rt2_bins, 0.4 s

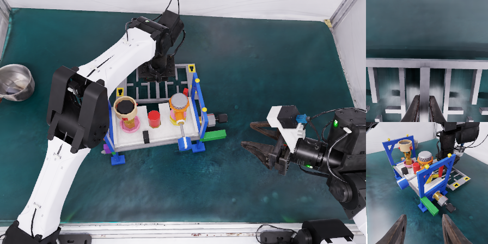R 218 -157 190, 46 82 -35, 86 -51 -5, 49. L 482 60 28, 24 2 -97, 7 -100 -1, 10. Camera -14 21 724, 44 -5 -90, -2 -100 5

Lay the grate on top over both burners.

0 128 128 128 128 128 128 117 127 128 127 130 128 128 255
